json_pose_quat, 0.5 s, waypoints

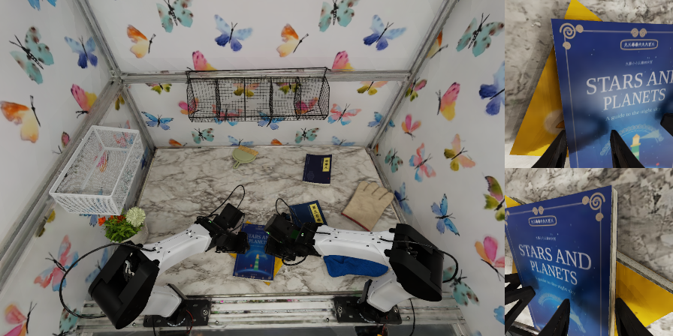R 185 -10 53, 24 33 -91, -21 -90 -38, 43. L 200 99 47, 13 -39 -91, -20 -91 36, 42. Camera -122 64 878, 64 -1 -77, -2 -100 0
{"right": {"position": [0.185, -0.010, 0.053], "rotation": [0.183, -0.970, 0.124, -0.098], "gripper": 0.043}, "left": {"position": [0.200, 0.099, 0.047], "rotation": [0.194, 0.973, -0.086, 0.086], "gripper": 0.042}}

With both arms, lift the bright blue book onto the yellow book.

{"right": {"position": [0.186, -0.012, 0.053], "rotation": [0.182, -0.971, 0.125, -0.097], "gripper": 0.042}, "left": {"position": [0.206, 0.096, 0.052], "rotation": [0.201, 0.970, -0.088, 0.100]}}
